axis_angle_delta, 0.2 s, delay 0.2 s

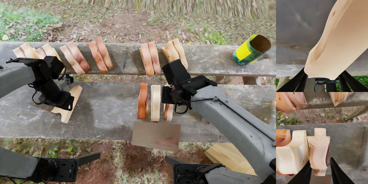R 307 -188 61, 25 -2 -97, -5 -100 1, 44. L 256 296 30, -26 7 -96, -23 -97 -1, 71. Camera 114 -57 630, 35 2 -94, 4 -100 -1

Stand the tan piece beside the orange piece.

right position: 0.0 -1.3 5.9; rotation: 0.09 0.05 0.99 3.5; gripper: 5.0
left position: 0.6 -1.0 6.1; rotation: -0.06 -0.54 -0.84 7.8; gripper: 3.0
